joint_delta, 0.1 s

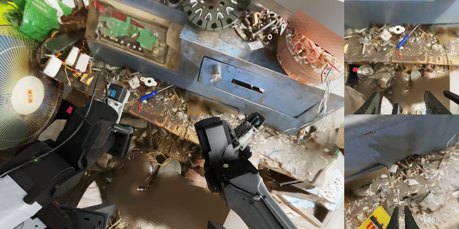R joints 28 84 34 -15 33 55, 294 -175 46, 57 -31 -76, -54 -84 -6, 10. L joints -29 62 42 -36 -9 -13, 259 117 138, 57 -13 -81, -23 -97 0, 63. Camera 135 -30 708, 28 5 -96, 16 -99 0

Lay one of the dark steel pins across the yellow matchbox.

R493535562427541675501 L500500500500500500501
